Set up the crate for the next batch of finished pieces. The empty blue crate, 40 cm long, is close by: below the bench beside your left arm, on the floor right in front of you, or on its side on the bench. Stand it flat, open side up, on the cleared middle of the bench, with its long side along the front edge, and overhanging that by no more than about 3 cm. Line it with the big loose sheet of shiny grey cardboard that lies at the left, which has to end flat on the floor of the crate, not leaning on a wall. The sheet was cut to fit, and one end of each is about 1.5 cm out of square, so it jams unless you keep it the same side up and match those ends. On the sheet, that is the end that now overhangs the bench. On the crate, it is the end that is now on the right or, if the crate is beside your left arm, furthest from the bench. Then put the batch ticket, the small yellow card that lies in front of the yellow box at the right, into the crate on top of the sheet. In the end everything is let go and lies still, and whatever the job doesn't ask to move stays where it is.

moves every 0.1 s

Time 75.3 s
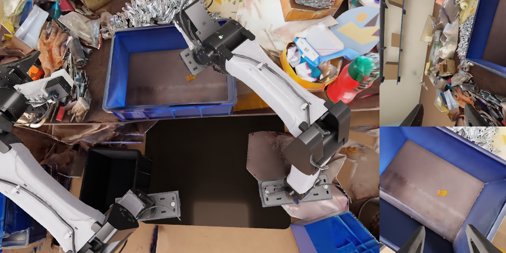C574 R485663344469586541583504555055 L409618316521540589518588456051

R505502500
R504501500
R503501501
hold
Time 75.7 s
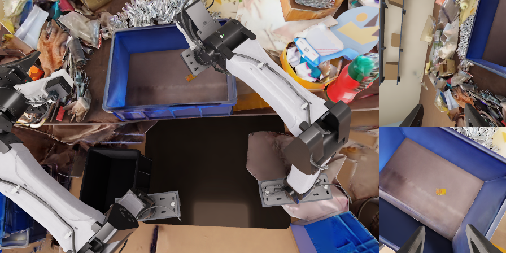C574 R486663344470586541584504554055 L409618316521540589518588456051

hold
hold
hold
hold
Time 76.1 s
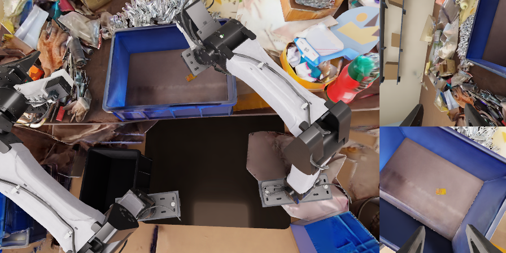C574 R486663344470586541584504554055 L409618316521540589518588456051

hold
hold
hold
hold
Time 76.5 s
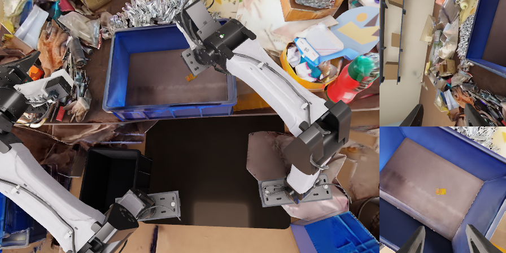C574 R486663344470586541584504554055 L409618316521540589518588456051

hold
hold
hold
hold
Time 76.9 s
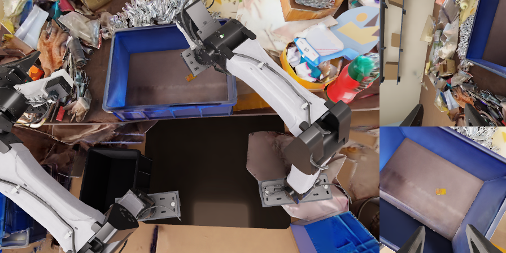C574 R486663344470586541584504554055 L409618316521540589518588456051

done
